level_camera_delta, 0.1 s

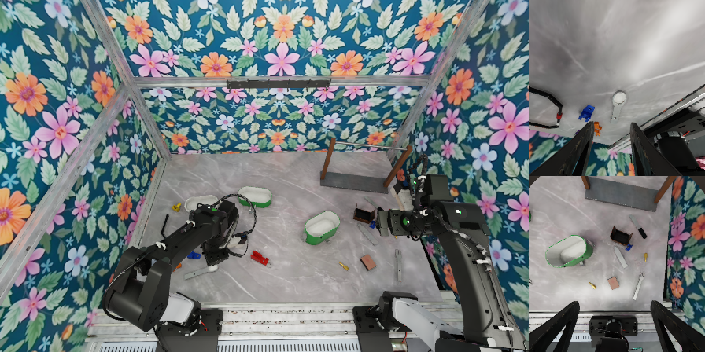R 382 648 334, 0 92 40, 100 0 1, 94. L -181 814 297, -18 98 -6, 43 3 -90, 46. Camera 888, -1 78 63, 100 1 0

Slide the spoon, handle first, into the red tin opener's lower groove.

R500500500 L498513488494508506499
